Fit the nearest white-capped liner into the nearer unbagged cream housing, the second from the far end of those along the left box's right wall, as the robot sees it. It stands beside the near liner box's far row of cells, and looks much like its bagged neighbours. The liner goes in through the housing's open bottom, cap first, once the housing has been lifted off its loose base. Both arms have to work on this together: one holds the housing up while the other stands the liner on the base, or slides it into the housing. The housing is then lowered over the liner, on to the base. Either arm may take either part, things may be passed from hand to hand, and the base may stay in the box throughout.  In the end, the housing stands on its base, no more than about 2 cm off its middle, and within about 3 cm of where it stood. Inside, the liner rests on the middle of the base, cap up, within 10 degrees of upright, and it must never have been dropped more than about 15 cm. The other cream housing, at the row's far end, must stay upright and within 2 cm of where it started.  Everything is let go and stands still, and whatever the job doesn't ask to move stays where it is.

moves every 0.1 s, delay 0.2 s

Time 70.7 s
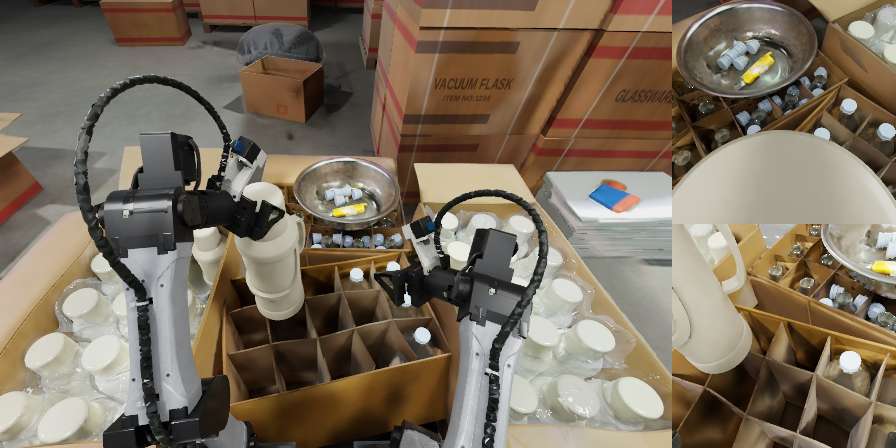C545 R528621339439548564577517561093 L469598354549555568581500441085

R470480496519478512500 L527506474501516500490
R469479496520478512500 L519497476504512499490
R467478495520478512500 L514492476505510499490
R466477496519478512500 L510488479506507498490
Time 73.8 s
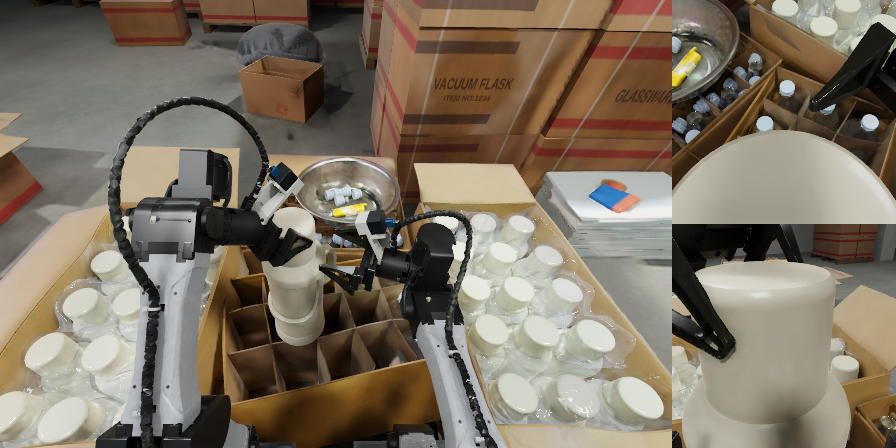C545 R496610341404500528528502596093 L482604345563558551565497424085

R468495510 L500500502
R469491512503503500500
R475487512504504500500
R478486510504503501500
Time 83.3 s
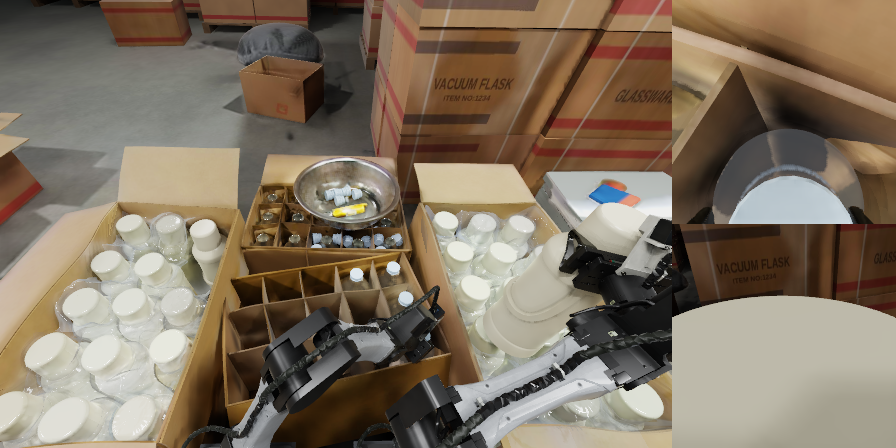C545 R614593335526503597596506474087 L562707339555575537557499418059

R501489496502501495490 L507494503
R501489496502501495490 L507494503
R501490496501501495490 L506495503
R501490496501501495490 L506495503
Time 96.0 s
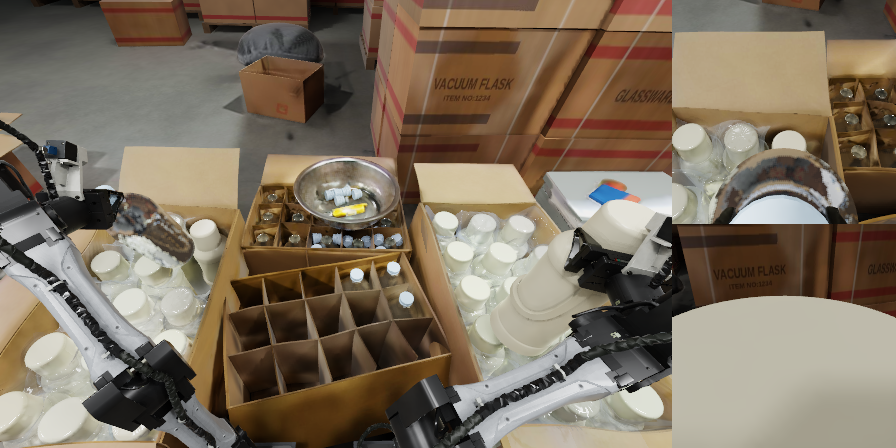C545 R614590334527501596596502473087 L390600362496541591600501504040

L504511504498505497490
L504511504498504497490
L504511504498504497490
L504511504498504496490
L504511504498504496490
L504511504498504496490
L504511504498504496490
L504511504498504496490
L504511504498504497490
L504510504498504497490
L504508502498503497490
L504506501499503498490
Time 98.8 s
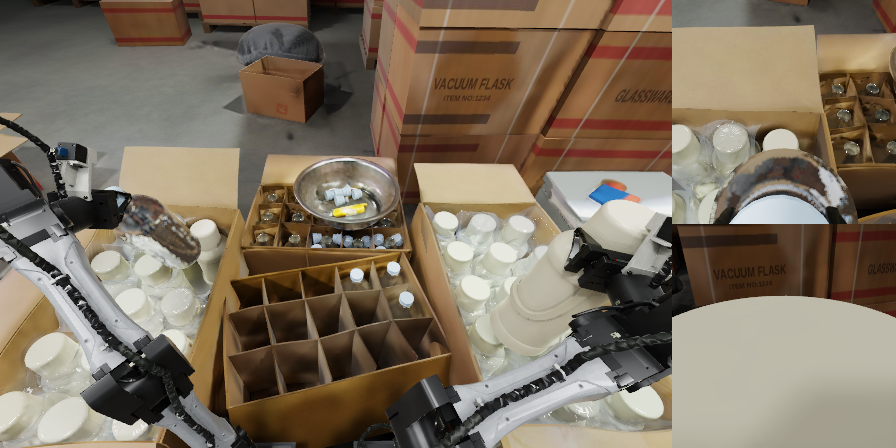C545 R614590334527501596596502473087 L391604366502543590600499499040

L500568533479498499490
L498572531479496500490
L496575530478495501490
L496576525480495502490
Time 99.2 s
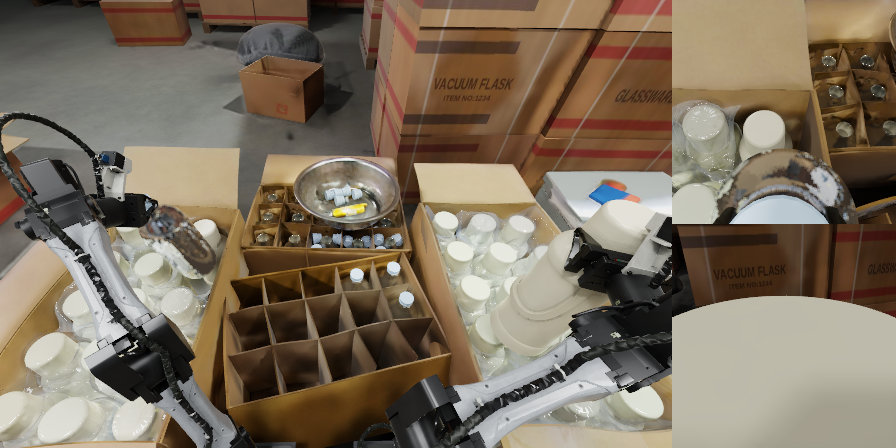C545 R614590334527501596596502473087 L394621378507555583600495495040

L496575522482495502490
L495580513486495501490
L494586505489495501490
L494590498492494501490
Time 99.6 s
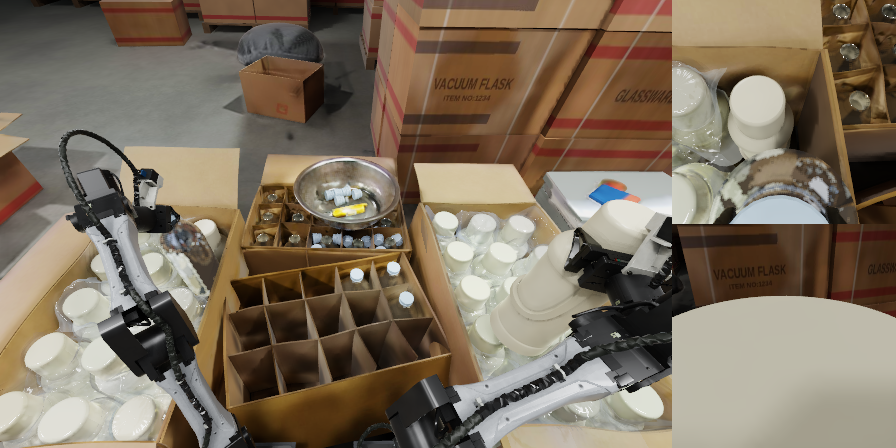C545 R614590334527501596596502473087 L394640387507567574600494496040

L495581494494494502490
L496567495498495503490
L497561497500496503490
L498559497499496502490
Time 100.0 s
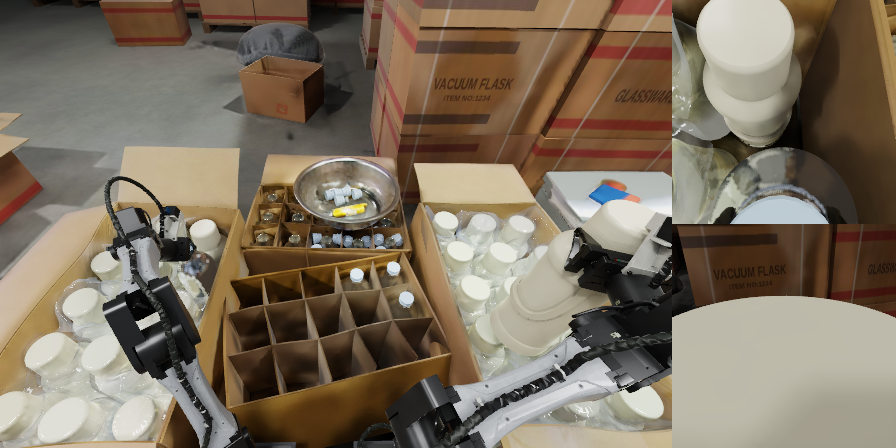C545 R614590334527501596596502473087 L394676389508575566600491498040

L498561496497496501490
L497554497496496500490
L498548495496497500490
L499537493495497500490
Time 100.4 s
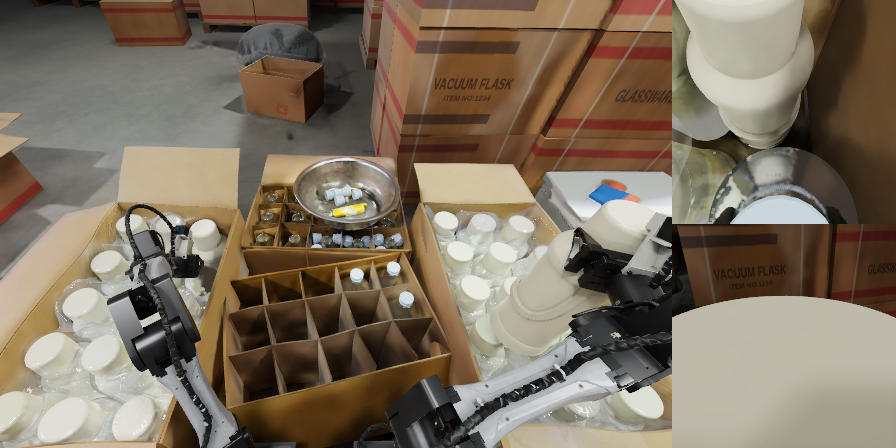C545 R614590334527501596596502473087 L394691389506573568600493498040

L500529493495497500490
L500526491494497499490
L501528491494497499490
L497516496497498502490
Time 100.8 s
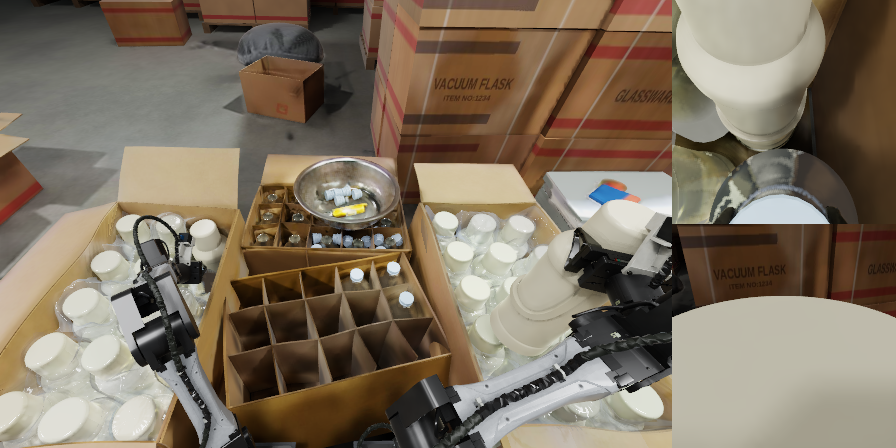C545 R614590334527501596596502473087 L394700390505572569600494499040

L494503502501498504490
L494504501500498504490
L495505499499498503490
L498508495496498502490
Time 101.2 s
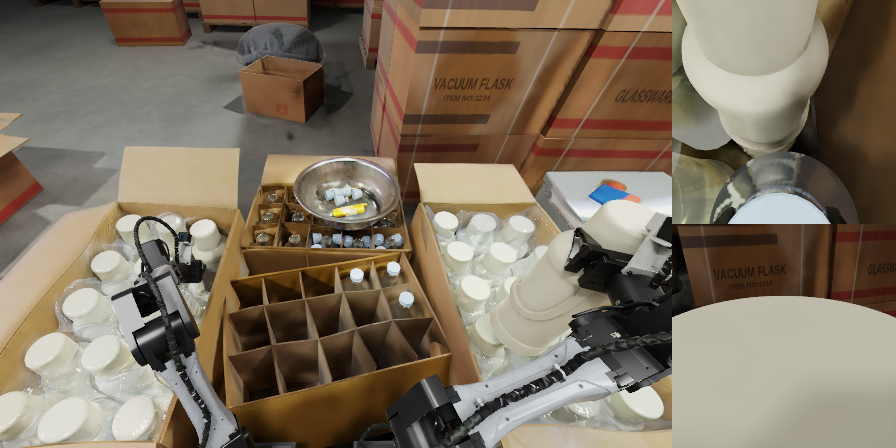C545 R614590334527501596596502473087 L393699392504569572600495499039

L500512492494498500490
L501513491493498500490
L501513491493498499490
L501513491493498499490
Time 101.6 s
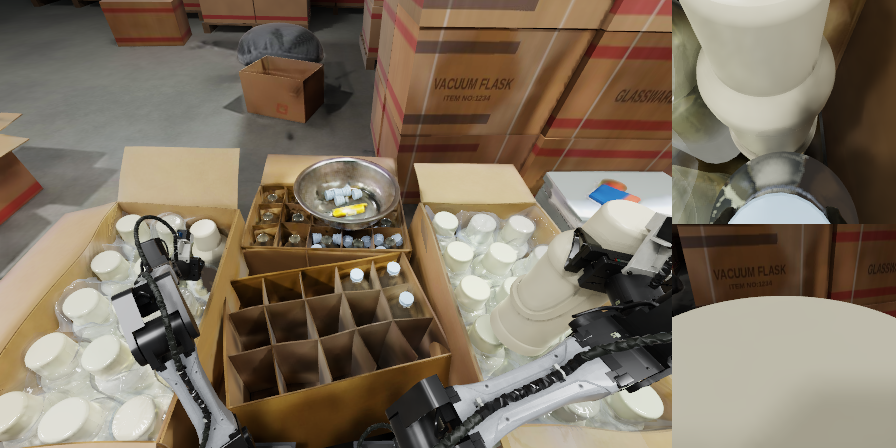C545 R614590334527501596596502473087 L392697393502567574600498499039

L501513491493498499490
L501513490493498499490
L501513491493498499490
L501513491494498500490
L501512491494498500490
L501512492494498500490
L501512492494498499490
L501512492494498499490
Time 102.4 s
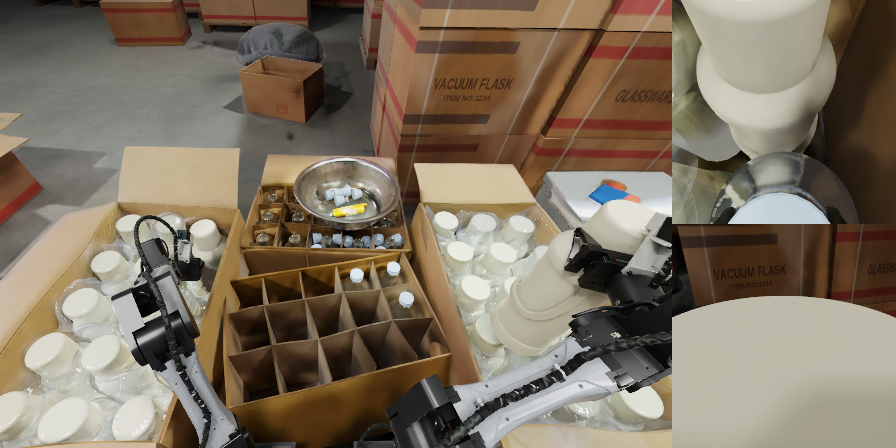C545 R614590334527501596596502473087 L392698393502567574600498499039

L501512492494498499490
L501512492494498499490
L501512492494498499490
L501512492494498499490
L501511492495499499490
L502509494496499499490
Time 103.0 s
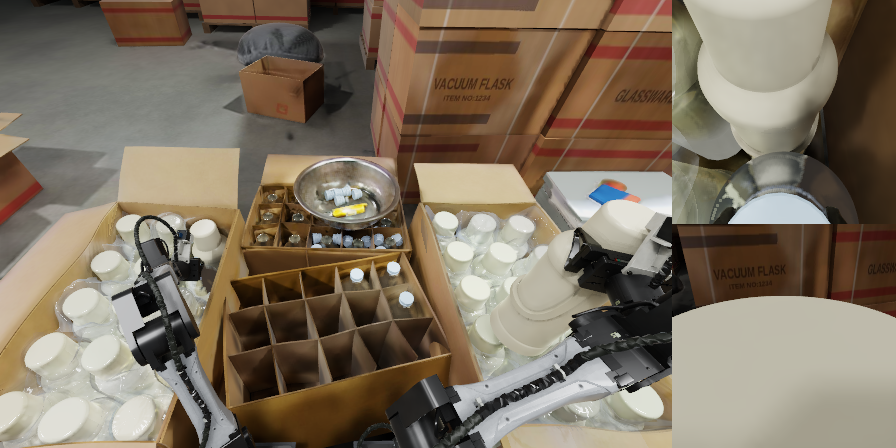C545 R614590334527501596596502473087 L391698393502568574600498499039

L502506496
L502504497
L501503497
L503507493496500499540
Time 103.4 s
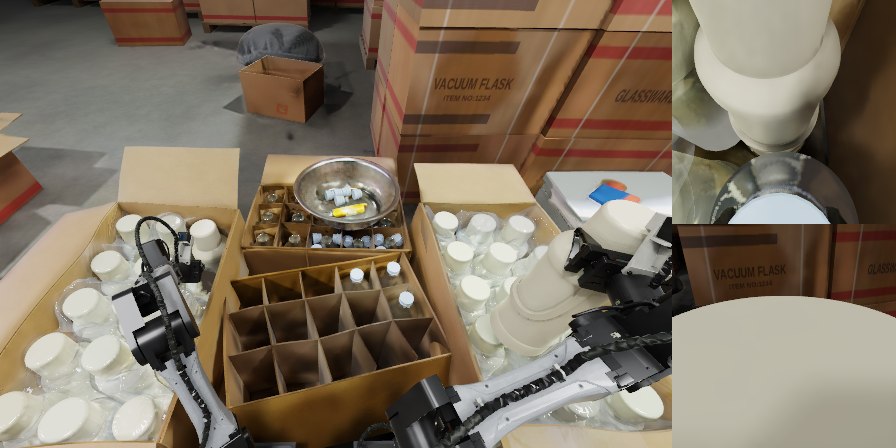C545 R614590334527501596596502473087 L391700392501570571600498501039

L504511489494499498540
L505508484492499497540
L508506476488499495517
L508486472488499495512
L506465470489499495505
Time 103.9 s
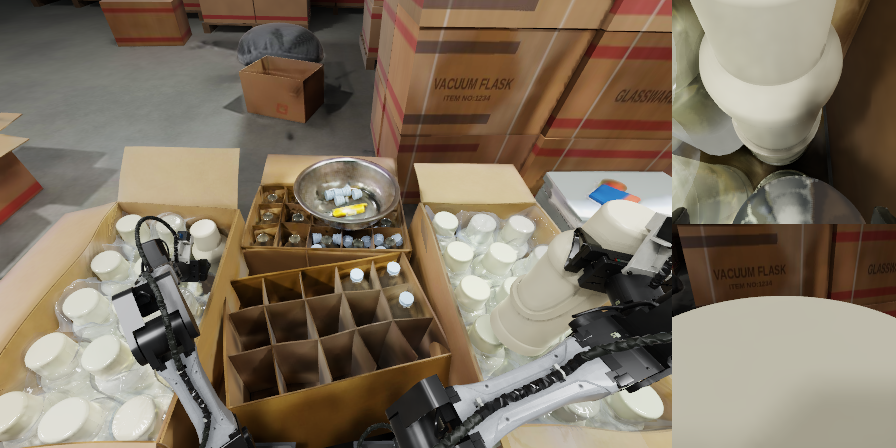C545 R614590334527501596596502473087 L391699392501569572600498500084

L510445467492500496500
L517437463493502496500
L528442454492503495500
L534451449491505493500
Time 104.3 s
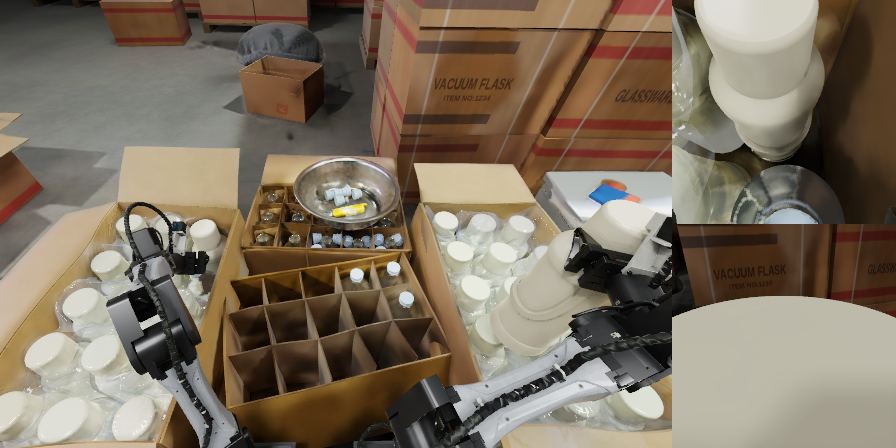C545 R614590334527501596596502473087 L393683390501569572600499499092

L542459447490506492500
L546464446490507492500
L551466447490509492500
L553467447491510492500
